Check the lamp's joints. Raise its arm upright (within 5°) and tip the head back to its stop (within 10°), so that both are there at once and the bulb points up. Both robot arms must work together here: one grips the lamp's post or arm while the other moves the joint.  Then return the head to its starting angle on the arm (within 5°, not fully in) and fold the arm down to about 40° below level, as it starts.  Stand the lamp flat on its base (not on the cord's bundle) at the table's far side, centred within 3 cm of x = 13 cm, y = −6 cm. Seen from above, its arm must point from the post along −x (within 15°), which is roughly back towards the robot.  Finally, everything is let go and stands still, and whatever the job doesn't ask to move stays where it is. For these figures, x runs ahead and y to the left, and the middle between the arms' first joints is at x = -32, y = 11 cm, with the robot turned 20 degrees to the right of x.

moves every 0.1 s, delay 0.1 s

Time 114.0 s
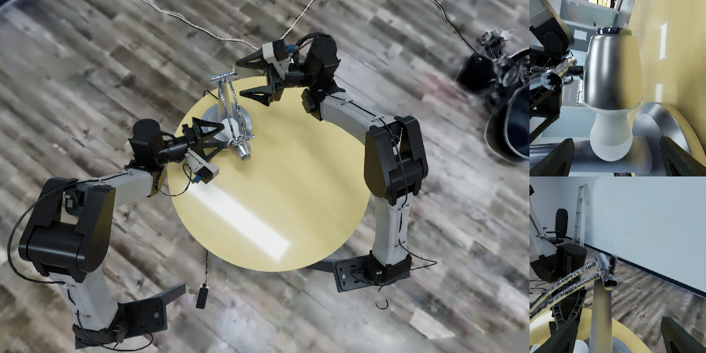C573 R500642351401498487488491599075 L489673327591515538494597476081

R525524508489502496500 L479493484
R523524509489502496500 L481493486
R520524508489503496500 L485492487
R517523506489503497500 L487493487
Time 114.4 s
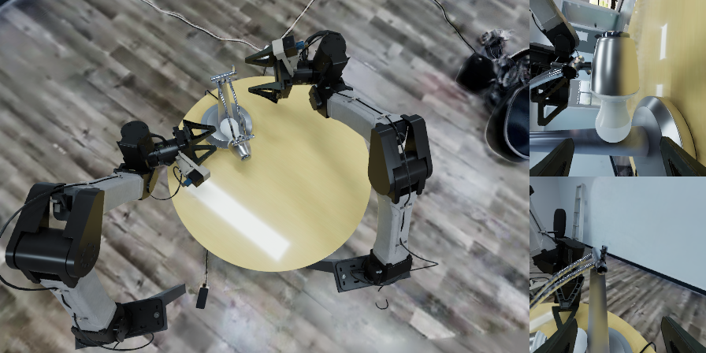C573 R505643354401499489489493599075 L484672324592515537494597476081

R515522505490503497500 L488494488
R510522503490502497500 L490494490
R505523500489502497500 L493495491
R501523499489501497500 L495495492
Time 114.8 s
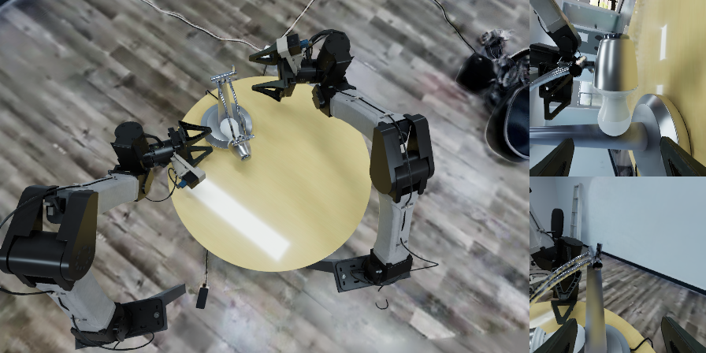C573 R506643355400499490491492599075 L482671323592514537494597476081

R500523498489501497500 L495496492
R501523498489501497500 L495496492
R503523499489501497500 L495496492
R503524499489501497500 L495496492
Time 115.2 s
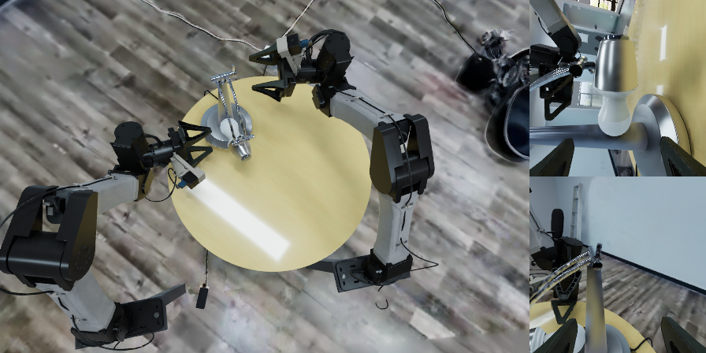C573 R506643355400499490491493599075 L482671323592514537494597476081

R503524500490501497500 L495496492
R503524500490501496500 L496496495
R503524499490501496500 L498498497
R503522499491501497500 L499500498
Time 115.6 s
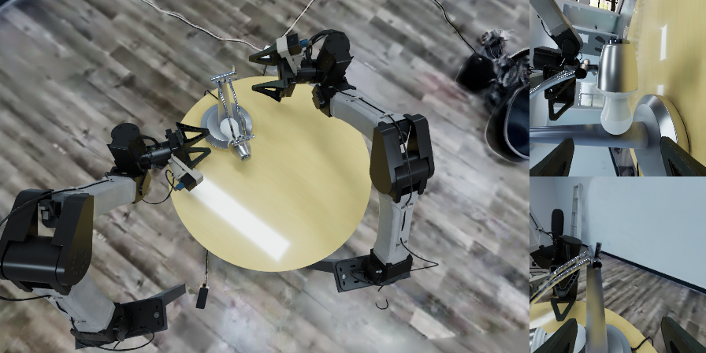C573 R506643355400499490491494599075 L481670322592514537494597477081

R503520499492501498500
R503521499491501497500
R503522499489501497500
R503522499489501497500
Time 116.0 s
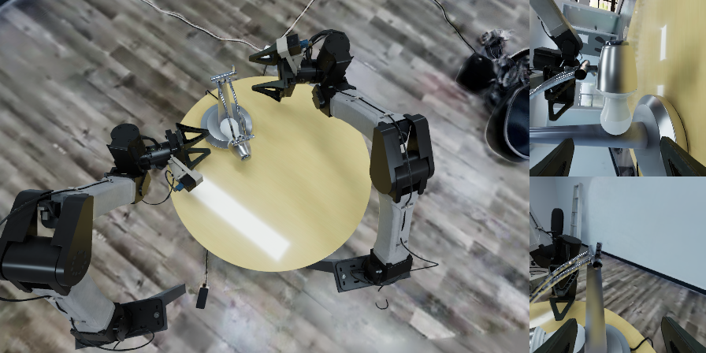C573 R506643355400499490491493599075 L481670321592514536494597477081

R503522499490501497500
R503522499490501497500
R503522499490501497500
R503522499490501497500
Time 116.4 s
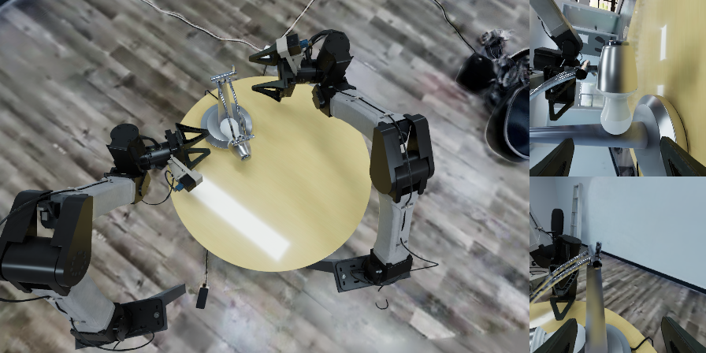C573 R506643355400499490491493599075 L481670321592514536494597477081

R503522499490501497500
R500500500500500500500
hold
hold
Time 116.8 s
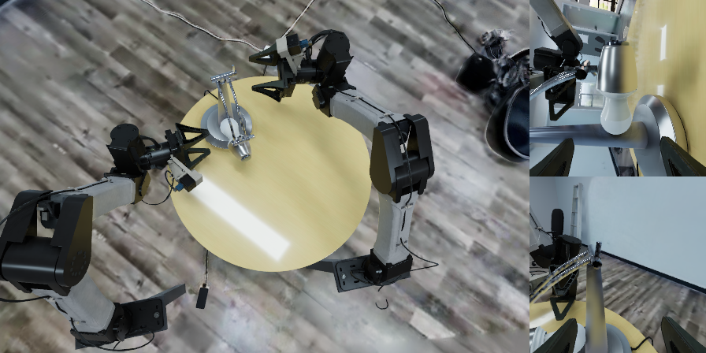C573 R506643355400499490491493599075 L481670321592514536494597477081

hold
hold
hold
hold
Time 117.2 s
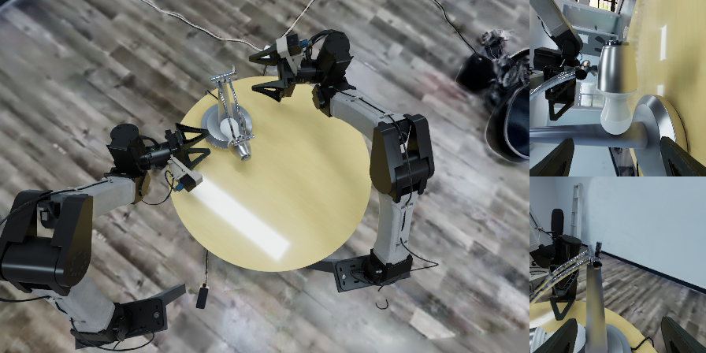C573 R506643355400499490491493599075 L481670321592514536494597477081

hold
hold
hold
hold
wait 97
done
